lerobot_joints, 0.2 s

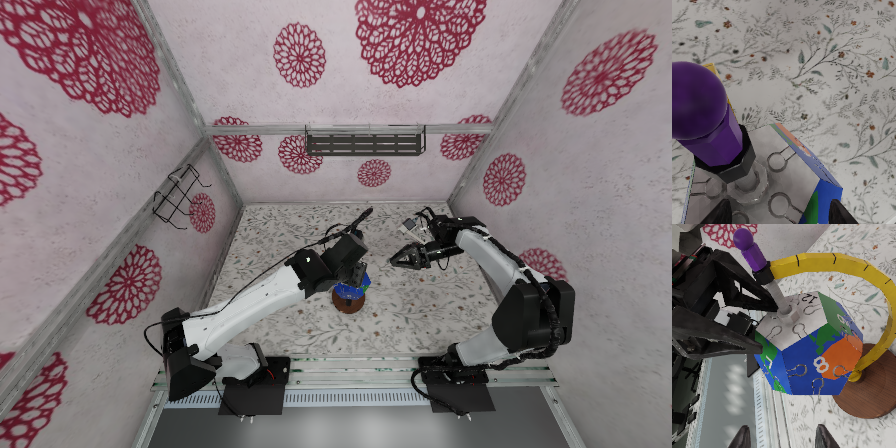R joints 4 94 77 -82 -72 -49, 254 -121 244, -13 94 -31, 66 -15 -73, 36. L joints -55 84 79 -48 -8 -27, 238 2 233, 46 -41 -79, -47 -87 17, 54. Camera -56 59 799, 64 0 -77, 0 -100 0
{"right_j1.pos": 4.3, "right_j2.pos": 93.8, "right_j3.pos": 76.6, "right_j4.pos": -81.8, "right_j5.pos": -72.4, "right_j6.pos": -48.7, "right_grip.pos": 38, "left_j1.pos": -54.9, "left_j2.pos": 83.8, "left_j3.pos": 78.7, "left_j4.pos": -48.0, "left_j5.pos": -7.5, "left_j6.pos": -27.5, "left_grip.pos": 57}

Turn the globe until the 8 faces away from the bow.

{"right_j1.pos": 4.3, "right_j2.pos": 93.8, "right_j3.pos": 76.6, "right_j4.pos": -81.8, "right_j5.pos": -72.4, "right_j6.pos": -48.7, "right_grip.pos": 38, "left_j1.pos": -59.8, "left_j2.pos": 90.9, "left_j3.pos": 88.6, "left_j4.pos": -57.9, "left_j5.pos": -25.3, "left_j6.pos": -42.4, "left_grip.pos": 58}
